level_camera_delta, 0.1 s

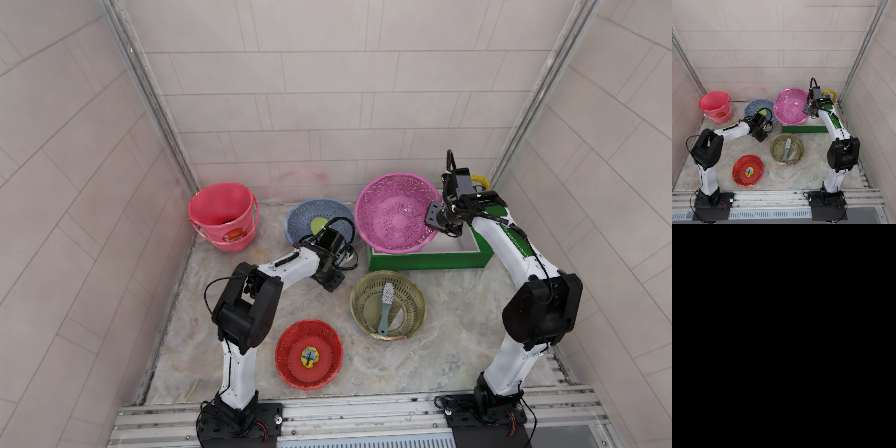R 293 690 590, -11 86 50, -93 -27 26, 12. L -10 865 495, 19 95 25, -72 -4 69, 26. Camera 909, 0 76 65, 100 -1 0

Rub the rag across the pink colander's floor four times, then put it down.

R500500500500500500488 L498519499500501502474
